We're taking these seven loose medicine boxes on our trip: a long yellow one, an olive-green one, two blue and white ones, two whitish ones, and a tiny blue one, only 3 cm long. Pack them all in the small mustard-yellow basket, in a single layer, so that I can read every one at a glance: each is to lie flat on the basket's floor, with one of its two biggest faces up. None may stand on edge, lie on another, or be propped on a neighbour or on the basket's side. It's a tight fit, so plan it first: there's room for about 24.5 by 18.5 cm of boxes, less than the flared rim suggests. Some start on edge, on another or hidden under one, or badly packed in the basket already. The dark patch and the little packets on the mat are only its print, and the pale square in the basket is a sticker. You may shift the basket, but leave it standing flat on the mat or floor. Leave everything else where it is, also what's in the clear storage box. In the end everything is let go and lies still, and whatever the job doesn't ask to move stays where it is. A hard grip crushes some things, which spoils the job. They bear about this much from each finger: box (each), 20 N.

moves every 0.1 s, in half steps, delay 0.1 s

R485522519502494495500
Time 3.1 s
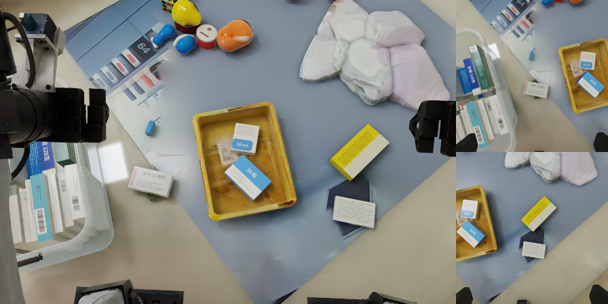C570 R580622308501589546600501496095 L445620312503587549600499495095

R469546537506490490500
R437588544501478488500
R413608545499472489500
R400616542497470490500
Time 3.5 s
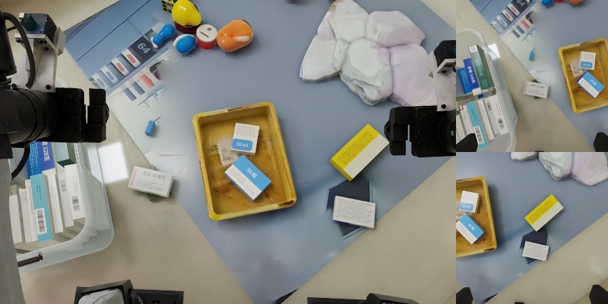C570 R572634312499591542600498507095 L445620312503587549600499495095

R396620542496470491500
R396628542492470493500
R394636543488468495500
R393640537488468493500
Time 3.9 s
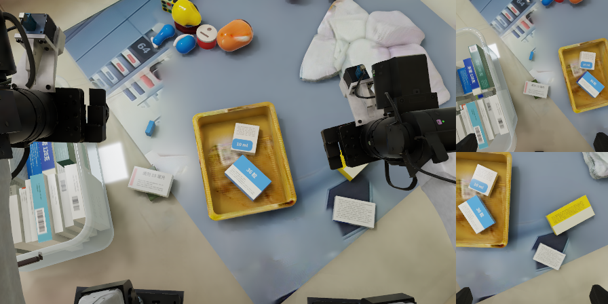C570 R554656315495594533596495528095 L445620312503587549600499495095

R393638532488468493500
R392640526486466494495
R395642522483466493495
R399644516480464490500
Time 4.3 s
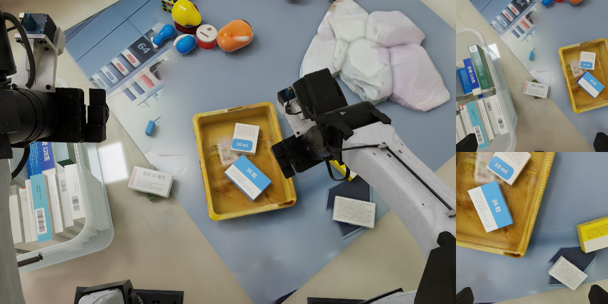C570 R537681318494598520588496547092 L445620312503587549600499495095

R399642512478462491500
R396628524483462493500
R398620528487462495500
R430604516489474496500
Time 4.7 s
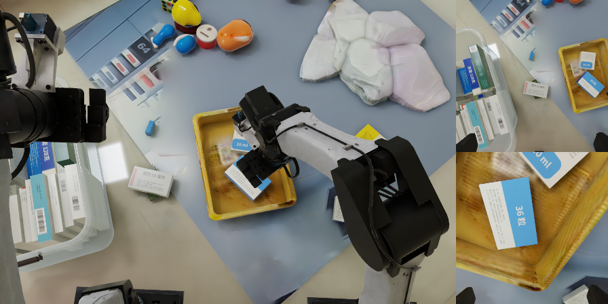C570 R522706320498600506578498563091 L445620312503587549600499495095

R461590501489482496500
R487552491490492498500
R493524495493494499500
R490504498
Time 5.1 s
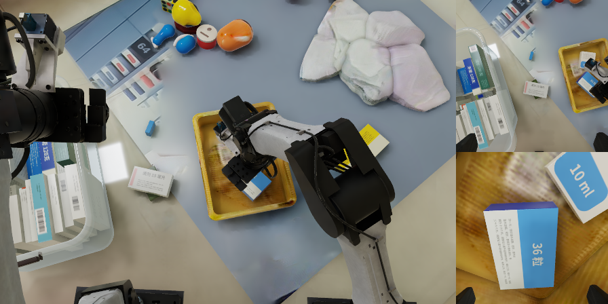C570 R516720321501600501572499569091 L445620312503587549600499495095

R490498498
R494502492
R497504488496496500500
R497504488
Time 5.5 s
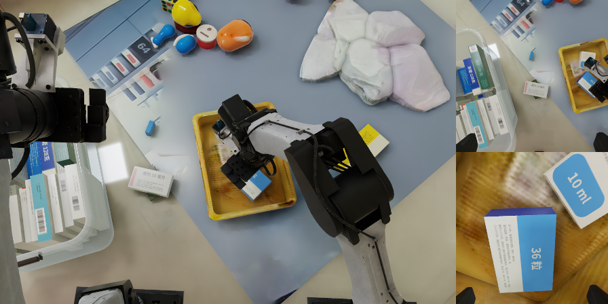C570 R515720322500600502572498570091 L445620312503587549600499495095

R497504490
R500504491
R501502493
hold
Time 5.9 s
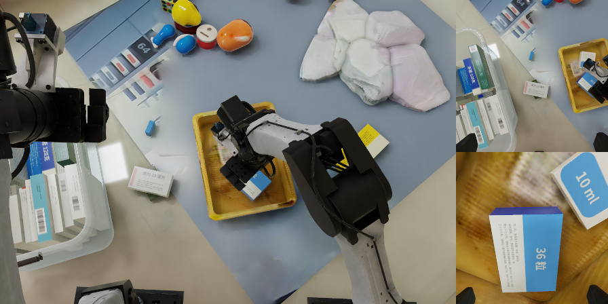C570 R515721321500600501571500571091 L445620312503587549600499495095

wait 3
R495518503499500503500
R487540506501500506500
R489550505
R492548506502500504500
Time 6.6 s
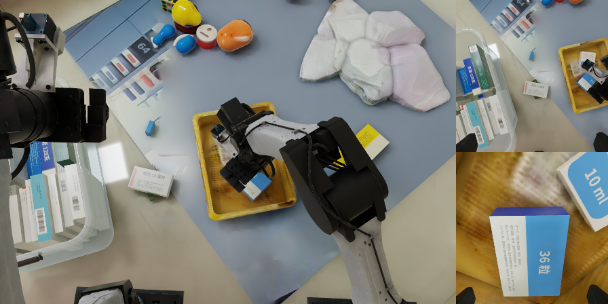C570 R514724320499600499571501571090 L445620312503587549600499495095

R493536508
R495530509
R496528506
R500530500501500502500
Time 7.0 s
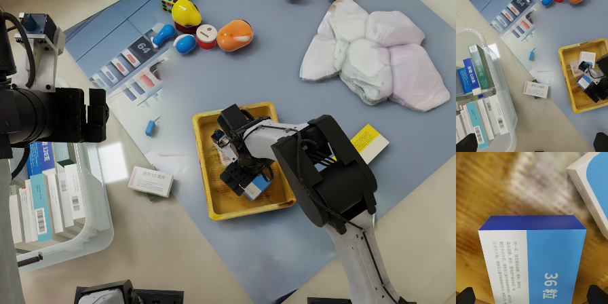C570 R514730320499600498571502571090 L445620312503587549600499495095

R500522500500500500495
R502516499500500500495
R499506503503500501495
R498502505503500501495
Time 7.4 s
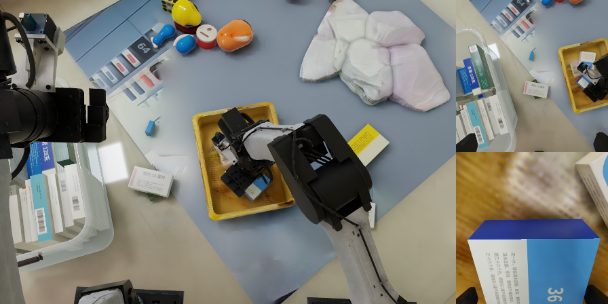C570 R515733319499600498571502571085 L445620312503587549600499495095

R498502505503500501495
R499502503503500501495
R499502503503500501495
R501502502500500500495
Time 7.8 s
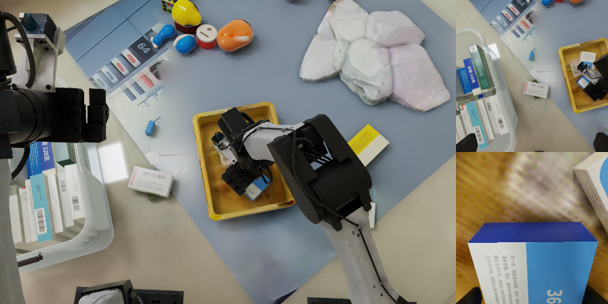C570 R514733320499600499571502571079 L445620312503587549600499495095

R502502499500500500495
R503502496499500498495
R503502496499500498495
R503502496499500498495
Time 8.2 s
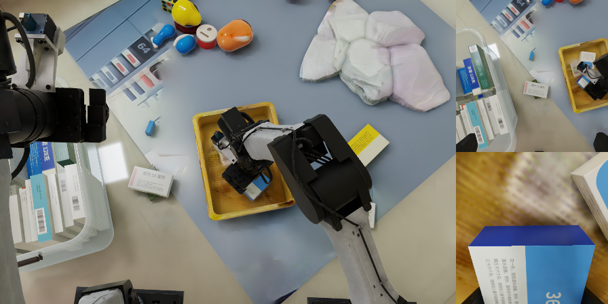C570 R514733320499600499571502571072 L445620312503587549600499495095

R503502496499500498495
R503502496499500498495
R504502498499500498495
R503502496499500498495
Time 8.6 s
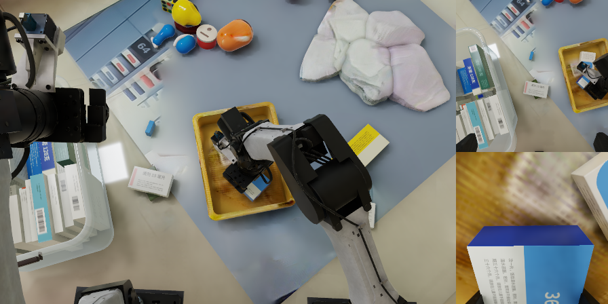C570 R514733320499600499571502571068 L445620312503587549600499495095

R503500496500500500495
R497476495500494500508
R491452491501488502500
R489448481500450500500
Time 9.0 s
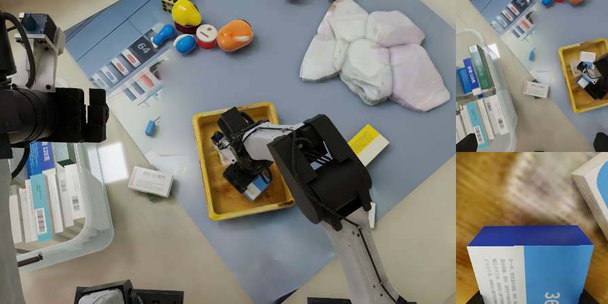C570 R514733320499600499570502571068 L445620312503587549600499495095

R485442478502414499500
R473448482505388502500
R467454483508378503500
R467462483509384505500
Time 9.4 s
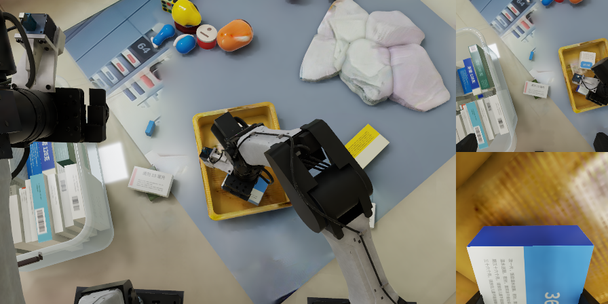C570 R512730315501600496538503592068 L445620312503587549600499495095

R466466485509394505500
R470476499511422508500
R471486514513448509500
R481502516510472506500
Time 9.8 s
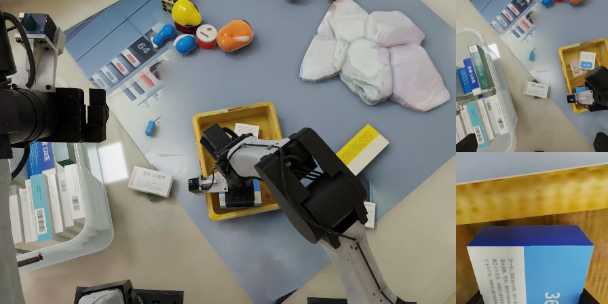C570 R509730310502600496490504599068 L445620312503587549600499495095

R491516513506488504500
R495514509504494503500
R498512505
R499500507
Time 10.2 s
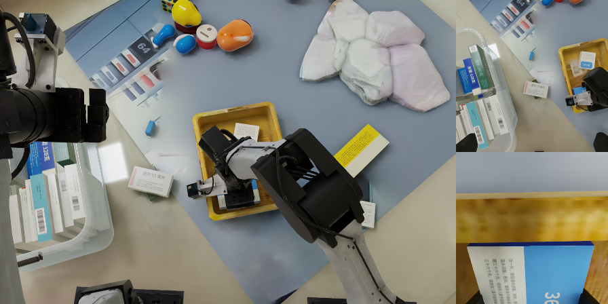C570 R507732310501600498482502598068 L445620312503587549600499495095

R497496508
R497496508
R498496505
R498496505
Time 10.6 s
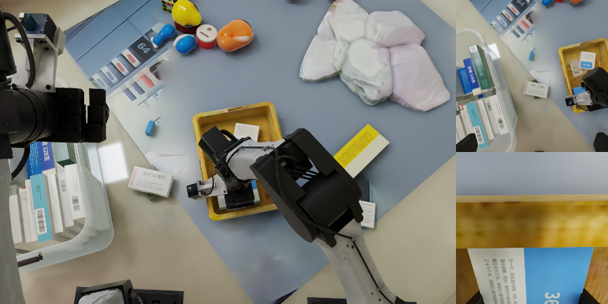C570 R507732311500600499482501598068 L445620312503587549600499495095

R500496504
R500496504
R500496504
R500496504
R499496503
R499496503
R499496503
R499496503
R498496501
R498496501
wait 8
R491498495
R482500491501502497500
R480500492
R476500492
R481500498500502500500
R487502502
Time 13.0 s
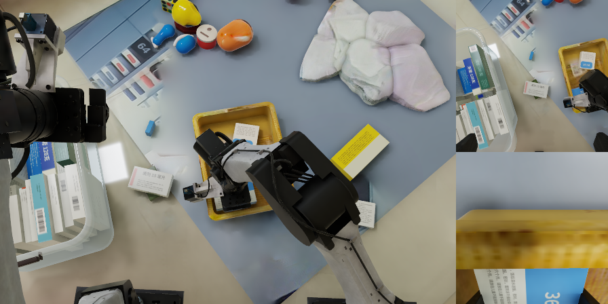C570 R504732310501600500480500598068 L445620312503587549600499495095

R494506501
R495508503500502500500
R498514501
R504520498
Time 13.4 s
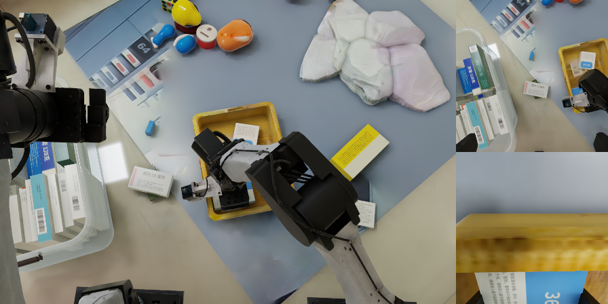C570 R504731310500600500481500598068 L445620312503587549600499495095

R504518498
R505518497
R506518495
R505518493
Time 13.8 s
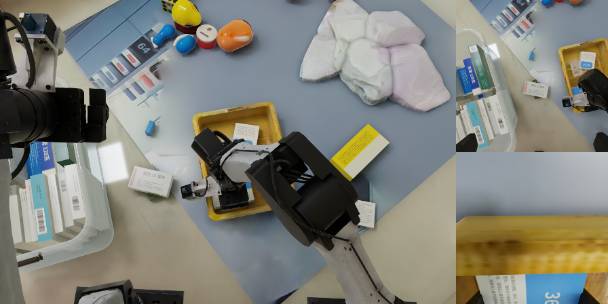C570 R504731311500600501481499598068 L445620312503587549600499495095

R505518493
R507518492
R507518492
R507518492
R505514493
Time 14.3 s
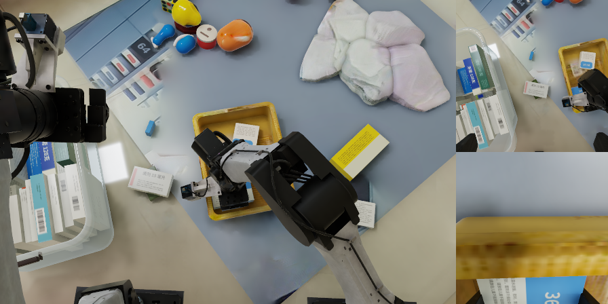C570 R504732311499600501481499598068 L445620312503587549600499495095

R505508496
R503504496
R503504496
R503504496
R503504496
R503504496
R503504496
R504504498
R503504496
R501504497
R503502496497500499514
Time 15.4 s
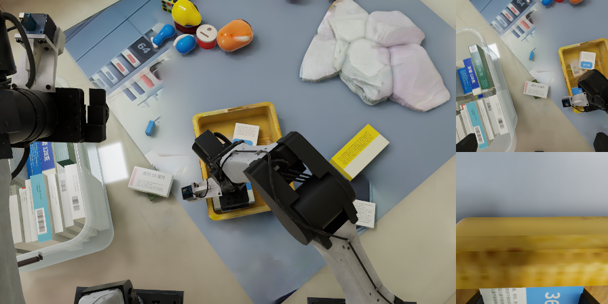C570 R504733310500600501481499598068 L445620312503587549600499495095

R505498496496500497506
R497484504500500500500
R487466511503500505500
R483454520505498506500
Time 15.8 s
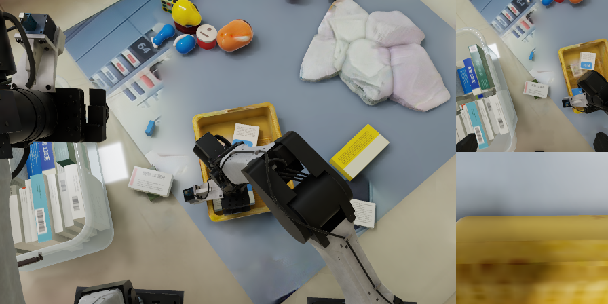C570 R505735309502600499482501598075 L445620312503587549600499495095

R477442522508498507500
R481410511501498506500 L484518539515476508500
R484378503496500506500 L469534578532454516500
R510344506496518529500 L474576593537436516495
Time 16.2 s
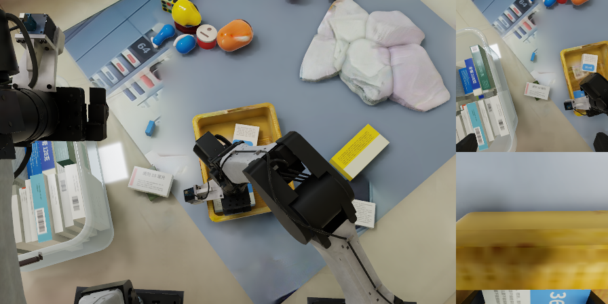C570 R506732308503600497482503598074 L444623314500587549600501499095

R534326510498538550500 L483592597542426513495
R580326503493556563500 L493602599544420508495
R602338504491566569500 L498604601546420504495
R603348497491566573500 L501610602546420502495
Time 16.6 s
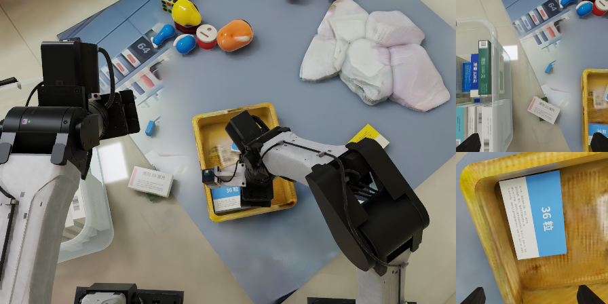C570 R518710307484599496504505600074 L445645323479583552596507526089

R599352489491564573500 L503624597542420500495
R596350487492564575500 L503634583536420500495
R595348485493562577500 L504638572532422502495
R597348484493562577500 L502642559528422507495
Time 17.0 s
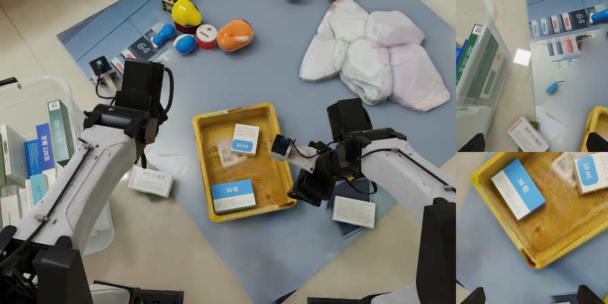C570 R541691307454589505543517589074 L449671334460578548582506557082

R597346484495562576500 L501648548522424509495
R598344490500562573500 L500644547519426511495
R604336503507564570500 L504638549518426514495
R599354512517554552500 L508632556520432513495
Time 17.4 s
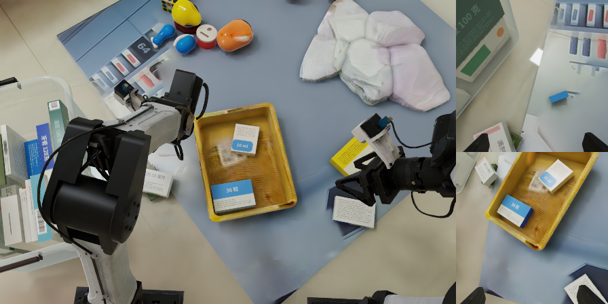C570 R563674306434571525567541561074 L451700342443575533558508581075

R593378517518544538500 L510630553519438511495
R548418512516522523500 L504610531512458510495
R512444507514508515500 L498590510505474511495
R488458503513498509500 L491548491499488512495
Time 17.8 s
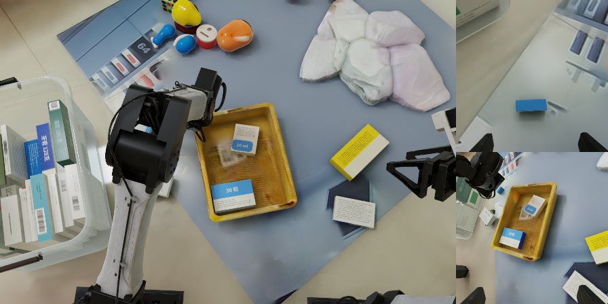C570 R579661308433559545574551544074 L455723353436573524535500594069

R488462503515498504500 L491518486496494511495
R492464506514498502500 L491500486496496511495
R492464506516498501500 L492496488496498511500
R494468505515498499500 L492496488496498511500
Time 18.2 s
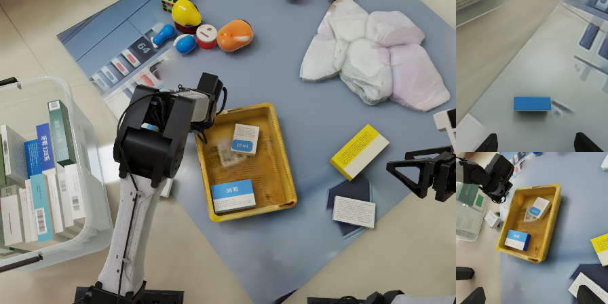C570 R578660308431557545572554543074 L455727353435572522531499595062

R495472504513498498500 L491498486495500512500
R499480503508498498500 L492498488494500510500
R501490502 L495502489495500507500
L496504491495500504500
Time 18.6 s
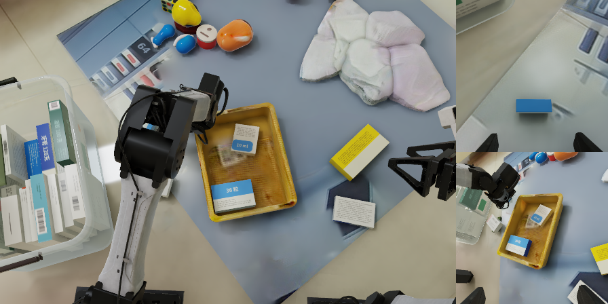C570 R578656309430554547572551547074 L455726353432570522531500595062

R500504500 L496504493
R502504499 L498504496
R502504499
R502504499
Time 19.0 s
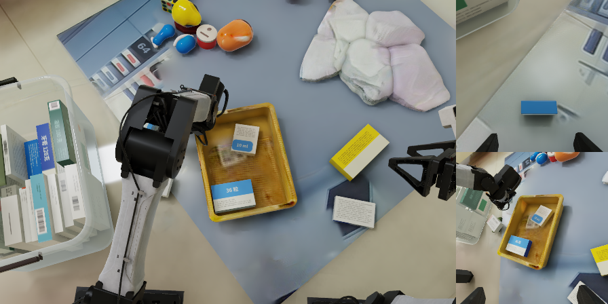C570 R577656308430554547572551548074 L454727352431569521531502595062

R500504500
R500504500
R500504500
R502504499
R500504500
hold
R502504499
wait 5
L490516512504502498500
L480532523506502499500
L473538522
L469536518
L464524518
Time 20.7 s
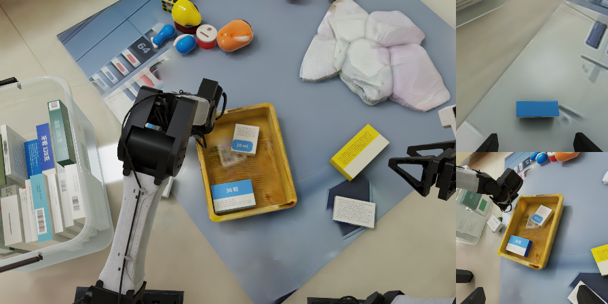C570 R577656309430554547571551548074 L453732353431569522532501595062

L467518518504498498500
L476512514502500499495
L485506510500500500495
L494498510502500499495
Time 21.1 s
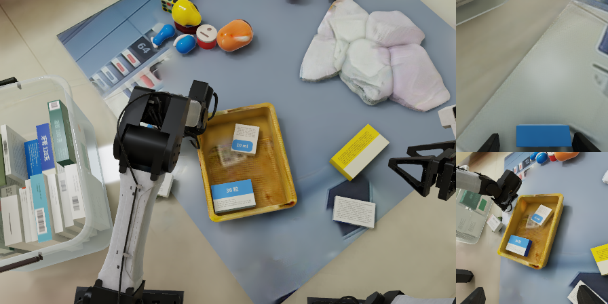C570 R577656308430554547572551548074 L449736353431569522531501595059

L496494511502500499495
L496494511502500499495
L496494511502500499495
L496494511502500499495
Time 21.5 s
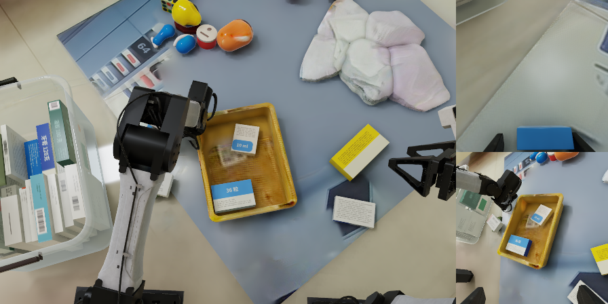C570 R578656308430554547572551548074 L448736353431569522532501595052

L498494510504500498495
L497496508504500498495
L500496504502500499495
L501496502502500499495
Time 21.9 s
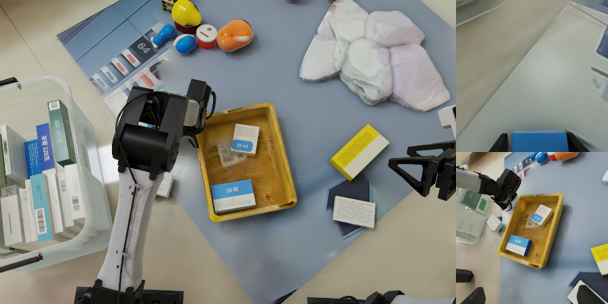C570 R578656308430554547572551548074 L448736354431569523532500595046

L503498501500500500495
L503498501500500500495
L503498501500500500495
L503498501500500500495
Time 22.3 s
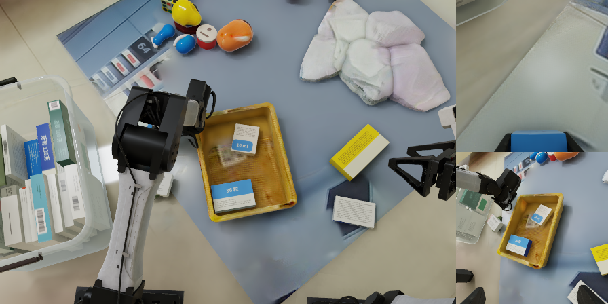C570 R578656308430554547572551548074 L448736355431569523532500595039

L503498501500500500495
L503498501500500500495
L502498499500500500495
L502498499500500500495
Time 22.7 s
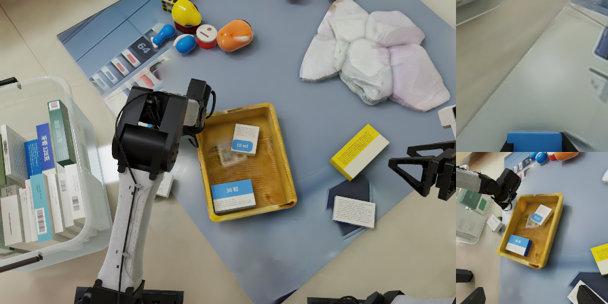C570 R578656308430554547572551548074 L448736355431569523532500595032

hold
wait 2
L501468506504500498500
L503436514510500497500
L504386500501500497500
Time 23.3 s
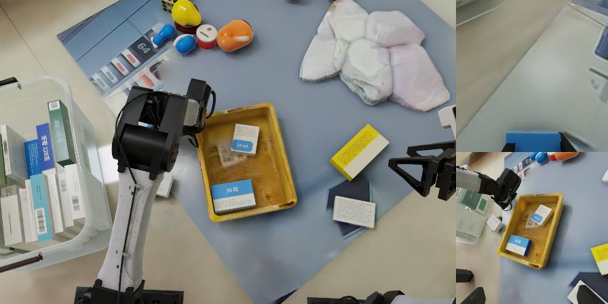C570 R578656308430554547572551548074 L448735355431569523532500595031

L507342492493502499500
L550350466479518484500
L593384435465534470500
L635448398449550460500
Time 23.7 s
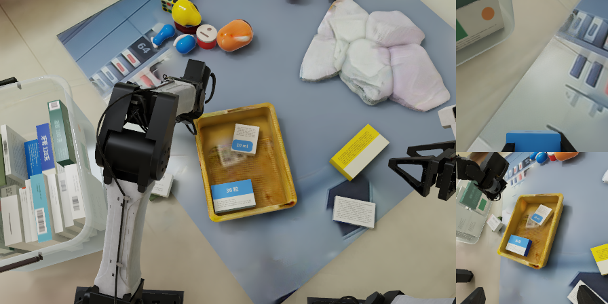C570 R578656308430554547572551548074 L450714354435572523534500594031

L663492383442560455500
L668510378441560453500
L661508379443560452500
L658494385448558452500
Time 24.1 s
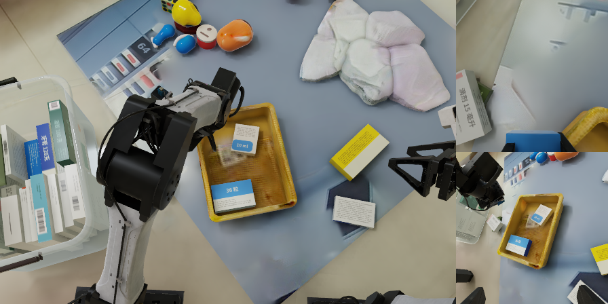C570 R578656308430554547572551548074 L474710339457588518561513578031

L658486390449558451500
L657486388449558451500
L658484387448558452500
L662482394451558450500
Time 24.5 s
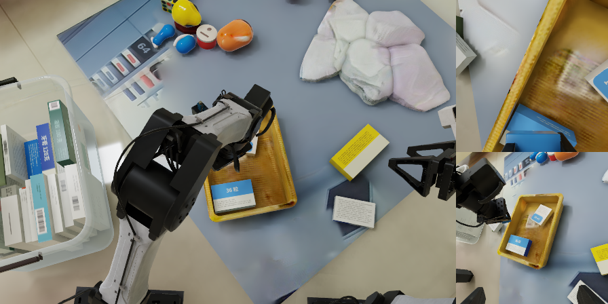C570 R578656308430554547572551548074 L497711323480598504583515553031

L665482404452558448500
L643512419461550457500
L619546433469542468500
L568572456482526482500
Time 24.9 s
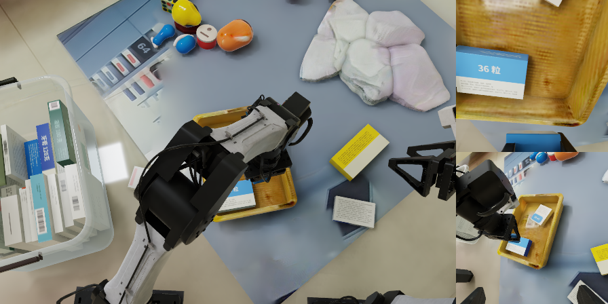C570 R578656308430554547572551548074 L522708312502599489597501526031

L533578482493514490500
L515570499498504492500
L510570502499502494500
L498572492495502498500
